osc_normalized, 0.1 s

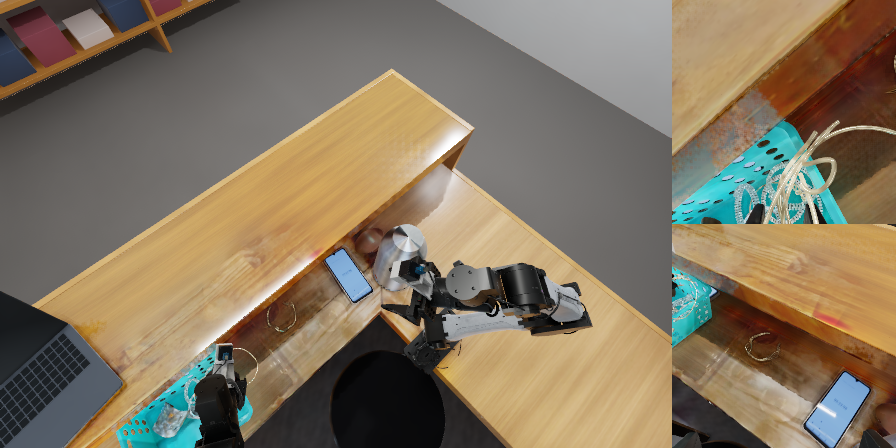R 146 -204 386, 72 47 -52, 54 -84 -1, 79. L 299 185 196, 70 -15 -70, -54 -76 -37, 22. Camera 68 21 1092, 34 -30 -89, -67 -75 0

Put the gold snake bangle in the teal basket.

[0.000, 0.000, 0.000, 0.000, 0.000, 0.000, -0.68, 0.009, 0.104, -0.001, 0.002, 0.010, -0.037, 0.65]
